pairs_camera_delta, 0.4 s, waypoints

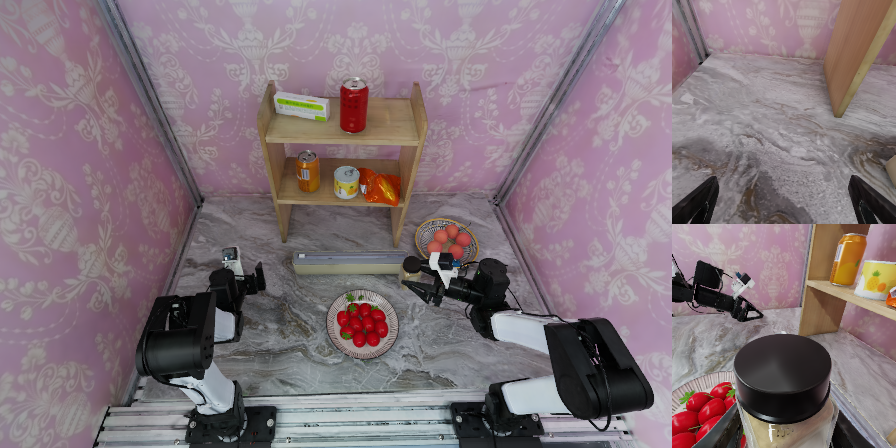R 189 126 814, -91 -25 32, 39 -75 54, 56. L -272 128 945, -4 -48 88, 100 -8 1, 94. Camera 885, 0 -65 -76

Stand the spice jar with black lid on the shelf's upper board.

R: position x=-15 y=-156 z=-52 rotation rx=-1.7 ry=+23.9 rz=+23.9 grip=-6 | L: position x=+0 y=+0 z=+0
